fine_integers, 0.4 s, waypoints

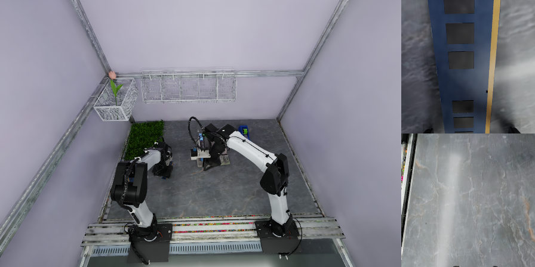R 256 37 168, -29 44 -85, 96 13 -25, 25. L 288 272 13, 0 -1 -100, -26 -96 1, 52. Camera -110 73 889, 63 -2 -77, -3 -100 0
25633,3735,16761,-17772,-19029,-1746,2505,28827,27172,1323,31059,-4163,-21,5239

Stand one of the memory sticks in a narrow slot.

25684,3796,16768,-17757,-19076,-1730,2384,28668,27322,1444,31081,-4178,-48,0
